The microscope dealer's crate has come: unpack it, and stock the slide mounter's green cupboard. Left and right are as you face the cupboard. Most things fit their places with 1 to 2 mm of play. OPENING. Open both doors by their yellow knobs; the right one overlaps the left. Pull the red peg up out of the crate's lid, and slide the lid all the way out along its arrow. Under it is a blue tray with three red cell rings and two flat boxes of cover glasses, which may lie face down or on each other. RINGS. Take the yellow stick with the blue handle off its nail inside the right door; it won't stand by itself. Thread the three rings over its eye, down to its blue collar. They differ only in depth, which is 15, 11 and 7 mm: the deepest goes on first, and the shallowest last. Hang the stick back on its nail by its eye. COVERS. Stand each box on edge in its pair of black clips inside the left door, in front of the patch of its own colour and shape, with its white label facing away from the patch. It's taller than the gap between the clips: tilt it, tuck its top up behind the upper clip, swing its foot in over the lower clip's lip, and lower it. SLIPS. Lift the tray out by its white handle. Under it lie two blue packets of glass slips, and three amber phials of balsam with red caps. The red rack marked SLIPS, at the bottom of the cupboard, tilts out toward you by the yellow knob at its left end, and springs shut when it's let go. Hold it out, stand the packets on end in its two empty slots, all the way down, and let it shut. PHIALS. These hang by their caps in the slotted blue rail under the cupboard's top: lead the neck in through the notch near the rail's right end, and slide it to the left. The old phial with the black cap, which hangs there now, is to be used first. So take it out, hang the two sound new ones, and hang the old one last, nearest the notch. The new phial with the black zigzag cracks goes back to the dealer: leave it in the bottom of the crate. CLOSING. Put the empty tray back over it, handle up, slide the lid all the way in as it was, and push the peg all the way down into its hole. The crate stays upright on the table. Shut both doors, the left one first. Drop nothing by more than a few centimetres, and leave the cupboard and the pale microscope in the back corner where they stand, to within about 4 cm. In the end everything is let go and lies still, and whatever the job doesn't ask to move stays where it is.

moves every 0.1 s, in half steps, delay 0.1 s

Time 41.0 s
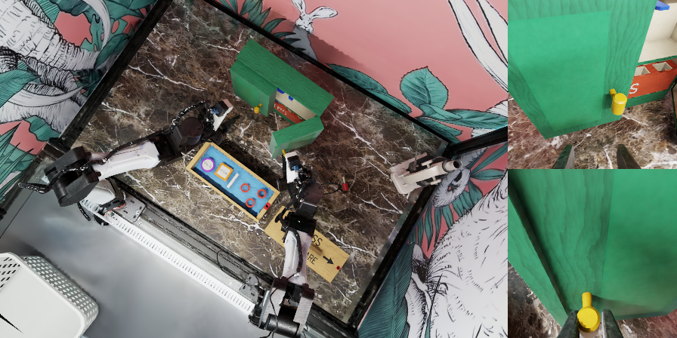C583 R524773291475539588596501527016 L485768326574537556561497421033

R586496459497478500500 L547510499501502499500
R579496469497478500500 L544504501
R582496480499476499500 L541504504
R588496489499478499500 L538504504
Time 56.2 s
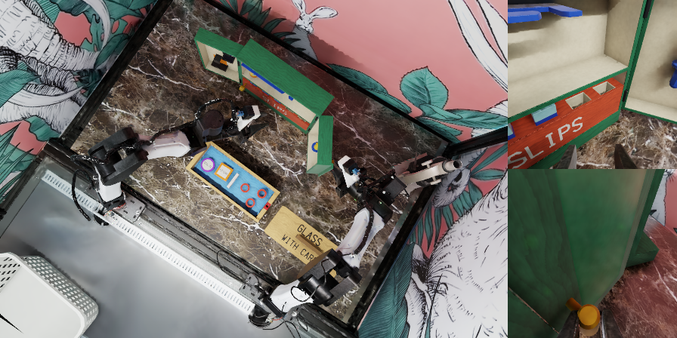C583 R557773287445540573580502559016 L511774319596519522523493403032

L565492421509536486500
L565496418509536486505
L561498419509534486505
L555500425510532487500
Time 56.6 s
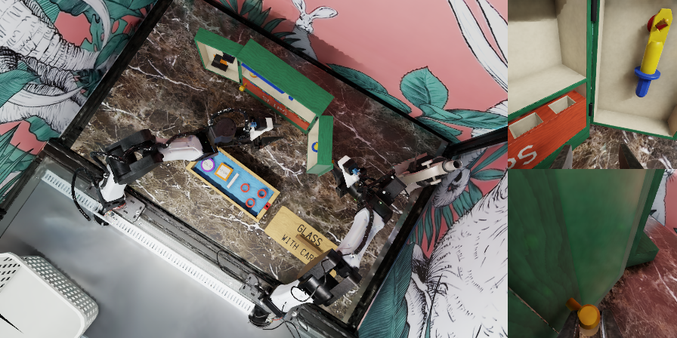C583 R557773287445540573580502559016 L521775311598514511512493401037

L541498436508528489500
L535494451508524492500
L531490460507520493500
L531492466507516496500
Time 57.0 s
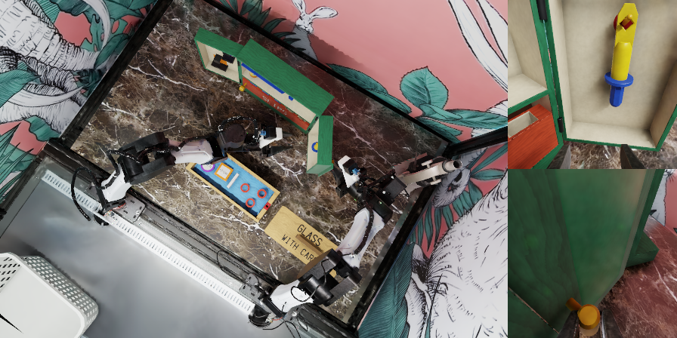C583 R557773287445540573580502559016 L528776305600510502503495400038

L527498465506516497500
L521504468504514499500
L517510469504514501500
L516510473503512503500
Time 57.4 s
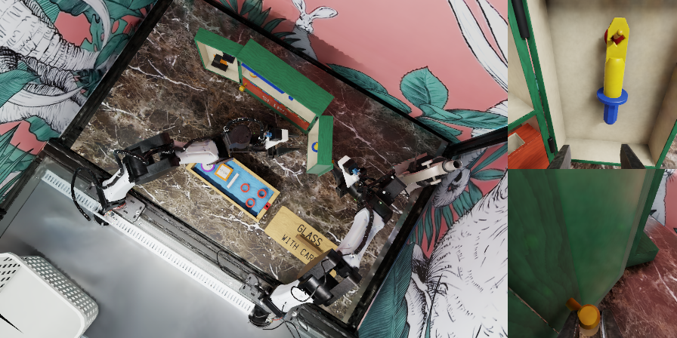C583 R557773287445540573580502559016 L532775303600507500500496400038

L516508473503512503500
L517508475503512503500
L511512475503512503500
L506516475503510506500
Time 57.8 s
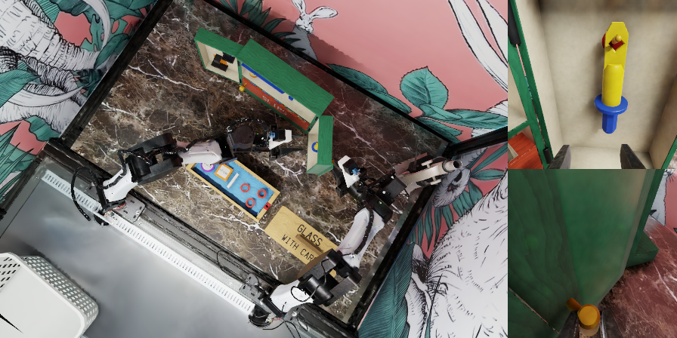C583 R557773287445540573580502559016 L535774303600505499499497400038

L500516475503510506500
L500512475503510506500
L500510477503510503500
L500510477503510503500
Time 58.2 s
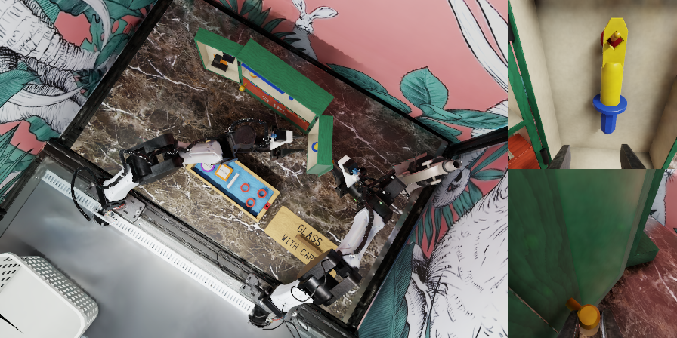C583 R557773287445540573580502559016 L536775302600506498499497400038

L500508480503510503500
L499508484501508504500
L497508492
L499504496
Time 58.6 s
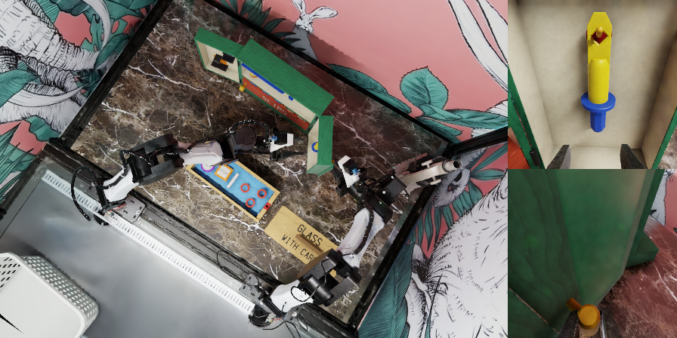C583 R557773287445540573580502559016 L536776300600508494494498400038

hold
hold
hold
hold
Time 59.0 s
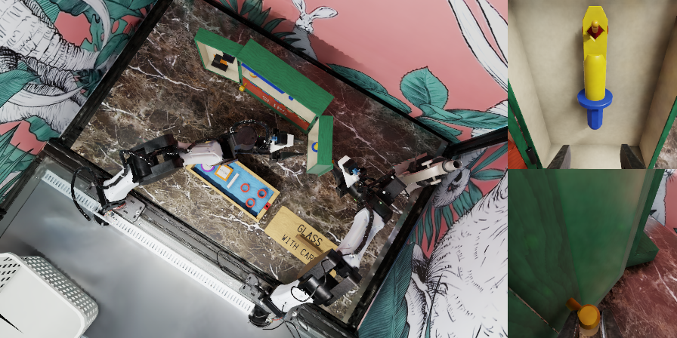C583 R557773287445540573580502559016 L536776300599508494494498400038

L514498500
L530500501500502500500
L542498500
L544502499501504499500
L533508499
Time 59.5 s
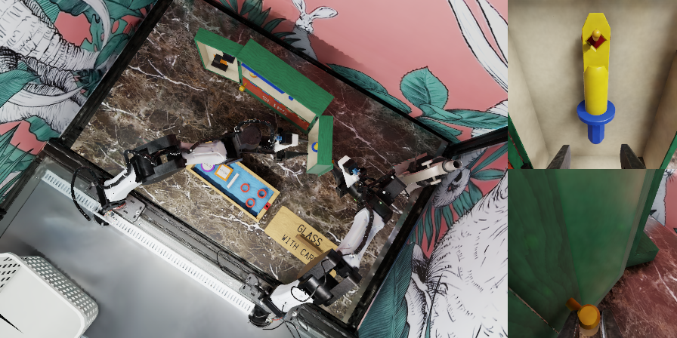C583 R557773287445540573580502559016 L541775299599507493493498400038

L527510499
L523508500
L521502499
L521502499
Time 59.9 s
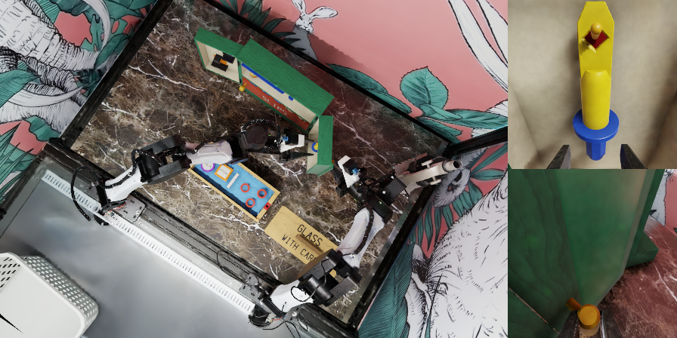C583 R557773287445540573580502559016 L544777299599508491492498400038

L523502500
L523504503
L517504503
L510504504
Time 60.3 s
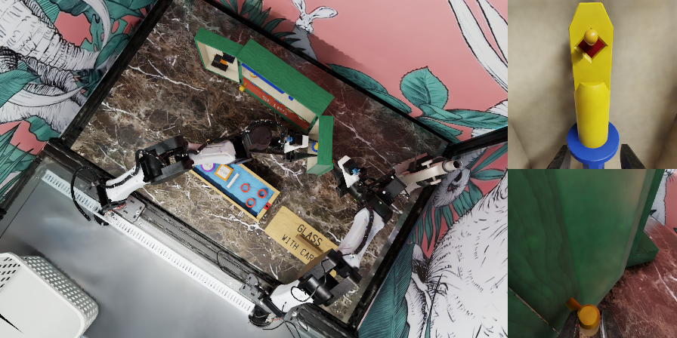C583 R557773287445540573580502559016 L547777299599508491491498400038

L507502504
L506502506
L506500506
L506500506500498500493
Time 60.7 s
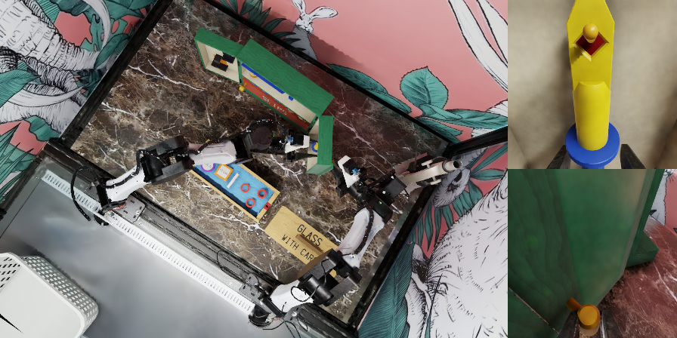C583 R557773287445540573580502559016 L547777298599508490491498400038

L504500504500498500493
L503500503500498500486
L501500501500498500486
L501500501500498500486
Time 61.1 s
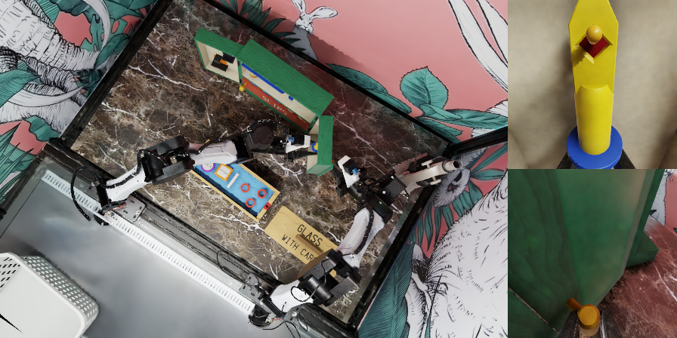C583 R557773287445540573580502559016 L548777299599508491491498400024

L500500500499500499488
L500500500499500499490
L500500500500500500491
L500500500500500500494
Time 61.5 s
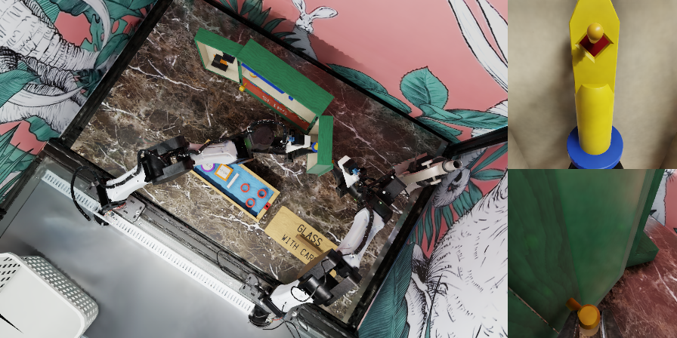C583 R557773287445540573580502559016 L548777299599508491491498400014

L500500500499500499494
hold
hold
hold
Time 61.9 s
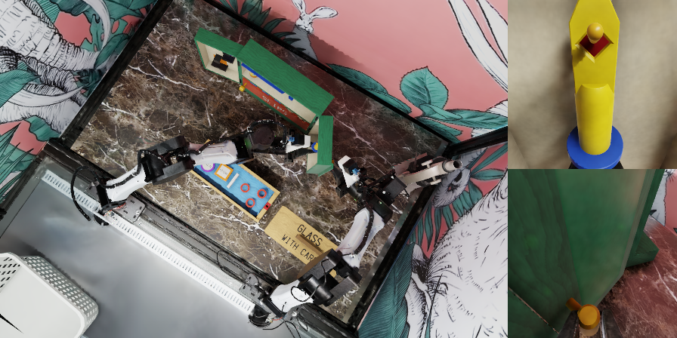C583 R557773287445540573580502559016 L548777299599508491491498400014

hold
L496494501
L494490503
L484488504
L473486504
L465484504
L459484501
L451482501
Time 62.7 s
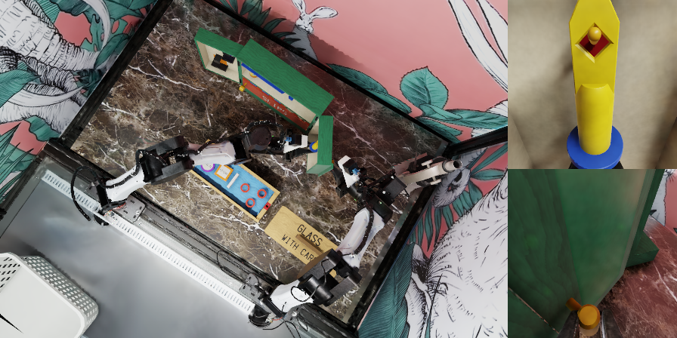C583 R557773287445540573580502559016 L545776299599506492492497400014

L441478503
L419480504504512510490
L405462510508520508490
R500500500500500500514 L384458511514532514490
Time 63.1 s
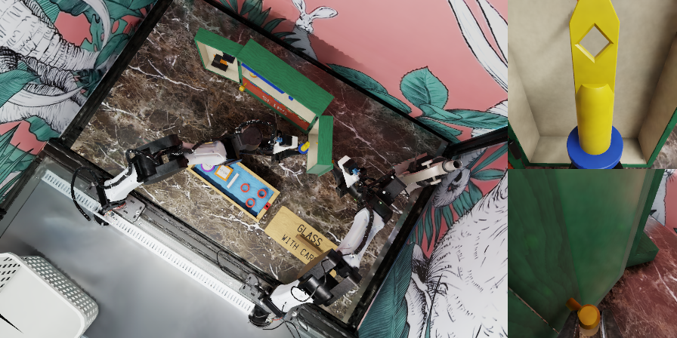C583 R557773287445540573580502559016 L534782299598516489490494401014

R499500501500500500514 L371470507517544520490
R511492483500500500509 L363494496516552530490
R526482463 L357516484514558537490
R503478432499506499500 L350530477510554535490
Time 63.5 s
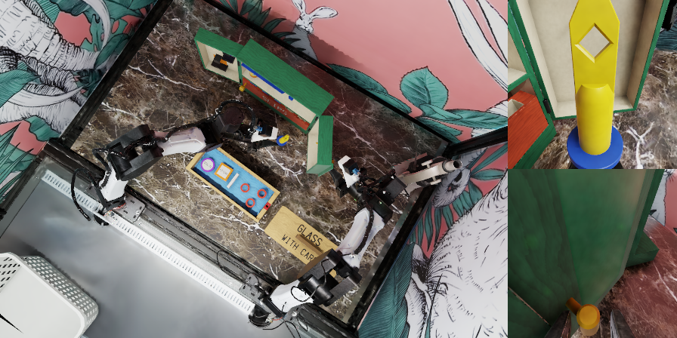C583 R558772287445540573580502559029 L518779305594526477477499403014

R477480407496512499500 L343536470507552533490
R439492397483532500500 L381526466503538523490
R431488408479550493500 L427508463500528511490
R441496424473568490500 L460494463497520503490
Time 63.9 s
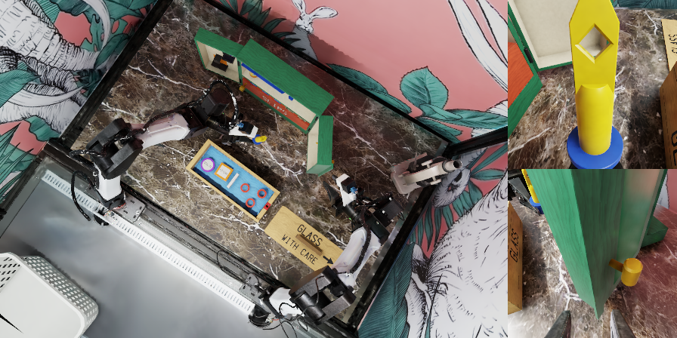C583 R552772271451543575586509551029 L500784306583541464461498408014

R459504439469580489500 L476484467497516500490
R466512458466586491500 L482480473497512497490
R466518466463592494500 L483476477497510497490
R456522484463598497500 L489476483499506496490
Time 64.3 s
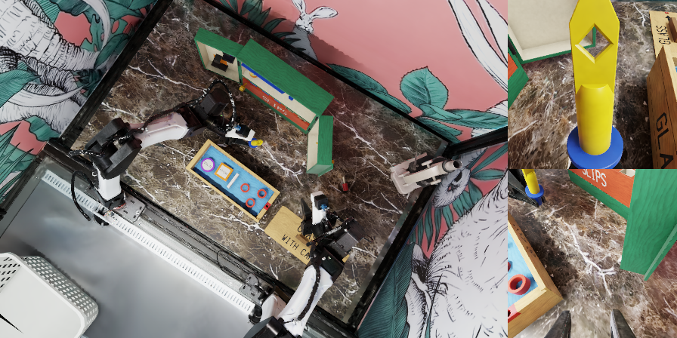C583 R536773259476558578597512521029 L497786304580543459456497410014

R452526494463604497500 L493482490
R448528510463610497505 L497494494
R452530517463616494505 L499504499
R456520524466620491506 L499506499
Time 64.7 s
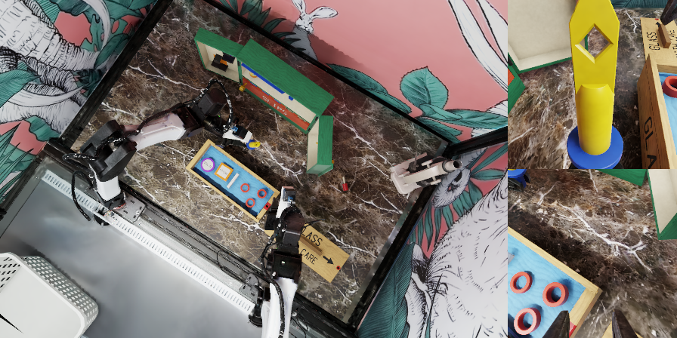C583 R514777260498575566598513488032 L496782302580541457454497411014

R459504530473622484500
R484514518486602483500
R508532503494580483500
R537534486501554484500 L503500503
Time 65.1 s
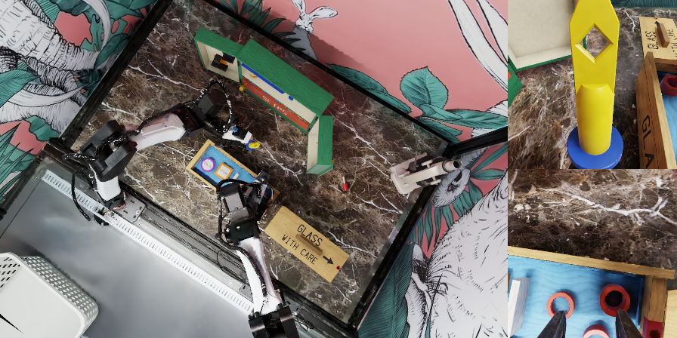C583 R498783267523587544585504447036 L496783302580541457454497411014

R535522490504534484500 L503500503
R528502500510520487500 L503500503
R523498500507512487500
R521496501506508486500 L501500504
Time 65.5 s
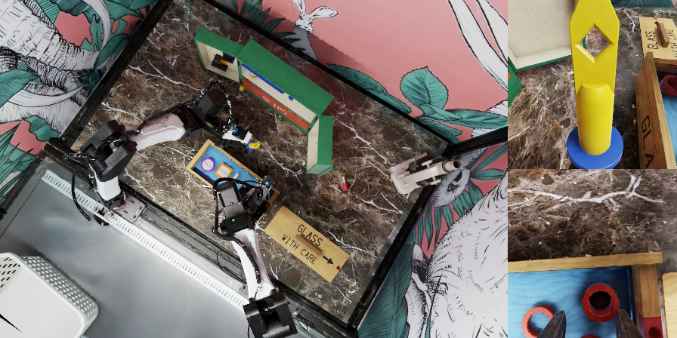C583 R501788265531587538574502433036 L496783302580541457454497411014

R520494503506504486500 L501500504
R520494503506504486500
R518492501506504486500
R517492500504502487500
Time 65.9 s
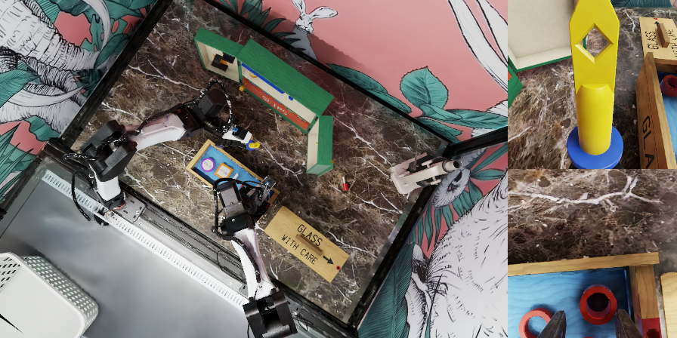C583 R502788265534586538573501432036 L496783302580541457454497411014

R513494501504502490500
R510496501503502494500
R504496501
hold
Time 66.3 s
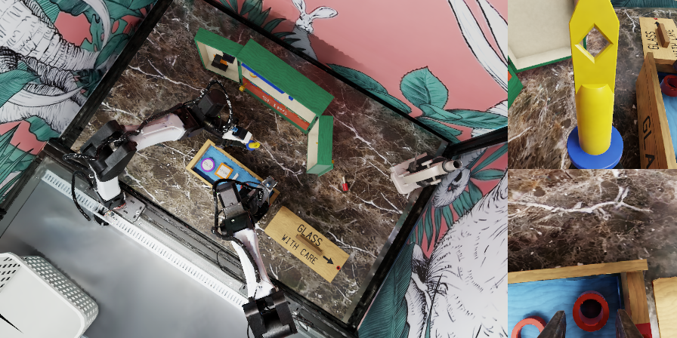C583 R503788265538584539573499431036 L496783302580541457454497411014

hold
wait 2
R500506500
R501512501
R503516500
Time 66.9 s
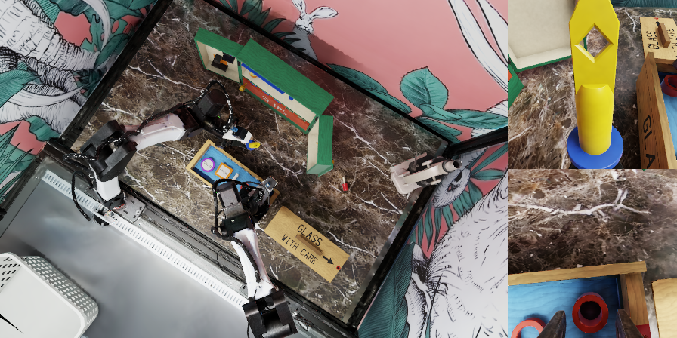C583 R503788265538584539572499431036 L496783302580541457454497411014

R501520501
R501522501500500503500
R501524504
R501518501
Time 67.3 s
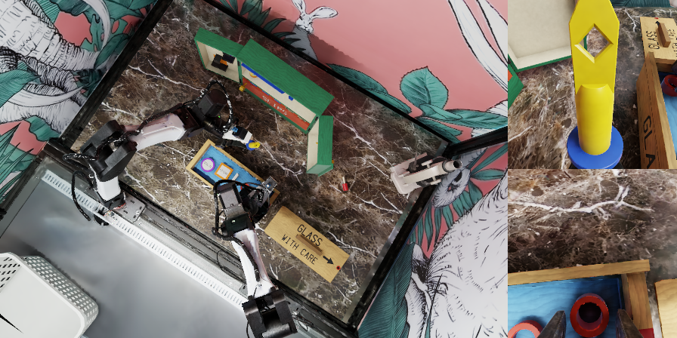C583 R503790265538583540572500431036 L496783302580541457454497411014

R500512503
R500508503
R499508501
R500508500
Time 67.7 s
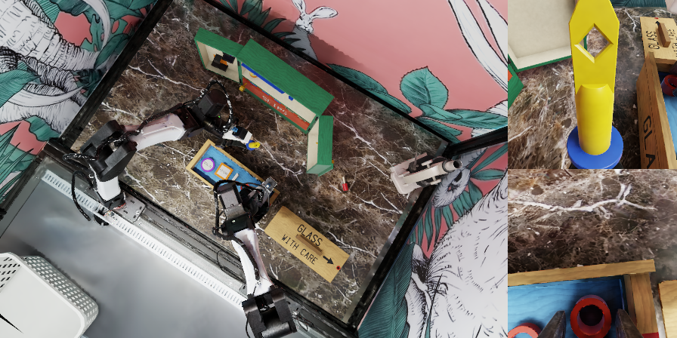C583 R503791266538583541572501431036 L496783302580541457454497411014

R501510499497500503495
R500508500497500503495
R499508499497500503492
R499504499497498503492
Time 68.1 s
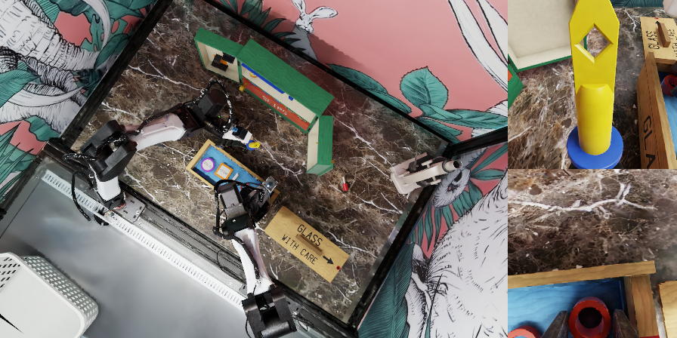C583 R504792266538584540572501431030 L496783302580541457454497411014

R497502500499498501492
R497502500499498501492
R499502499499500501495
R499502499499500501506
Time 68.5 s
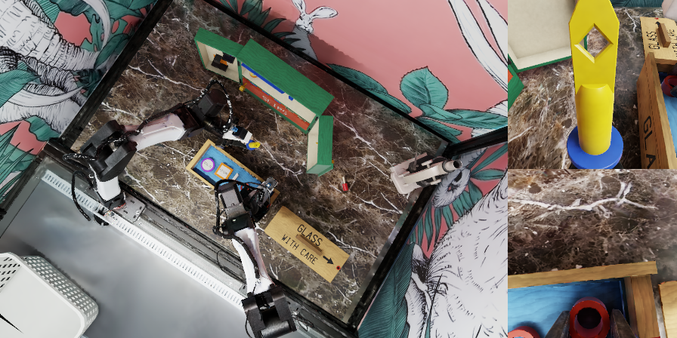C583 R504792266538584540572501431029 L496783302580541457454497411014

hold
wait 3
R499460501500498503500
R497418503500494503500
R497382520507474501500
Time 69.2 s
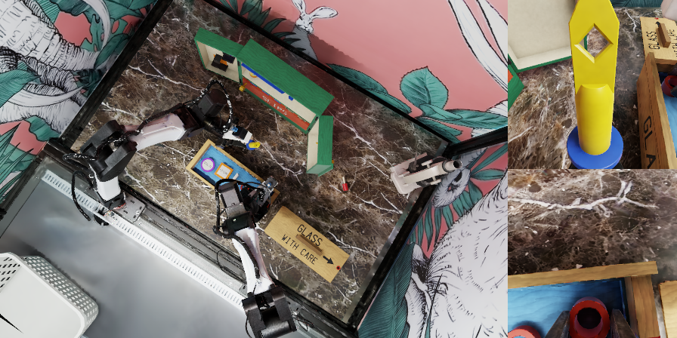C583 R503790265536585538573500432029 L496783302580541457454497411014

R500356534516458501500
R506360542518438499500
R501372549520424497500
R494384557521414496500
